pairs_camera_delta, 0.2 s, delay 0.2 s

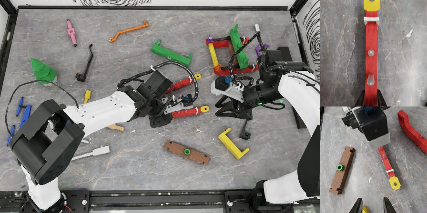R 177 8 784, -71 31 63, 12 -83 55, 27. L 32 28 870, 48 22 85, 18 92 -34, 14. Camera 853, 2 -36 -93

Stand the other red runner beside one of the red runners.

R: grip=+1 | L: position x=+2 y=-2 z=-2 rotation rx=+0.3 ry=+0.2 rz=-0.3 grip=-14
